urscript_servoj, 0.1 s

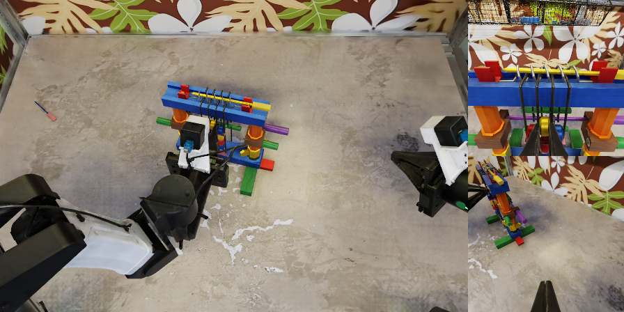R joints -23 54 32 -21 -56 -38, 277 -265 185, 69 60 -41, 66 -75 0, 0. L joints -51 104 31 73 -38 -1, 347 45 160, 97 -24 -3, -24 -97 1, 9. Camera -6 -5 720, 48 1 -88, 1 -100 -1
servoj([-0.3983, 0.9495, 0.5601, -0.3624, -0.9712, -0.6715]) # right
rq_move(255) # right
servoj([-0.8835, 1.8192, 0.5336, 1.2732, -0.6597, -0.0105]) # left
rq_move(230) # left

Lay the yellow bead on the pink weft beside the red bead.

servoj([-0.8831, 1.8213, 0.5336, 1.2774, -0.6603, -0.0105]) # left
rq_move(194) # left
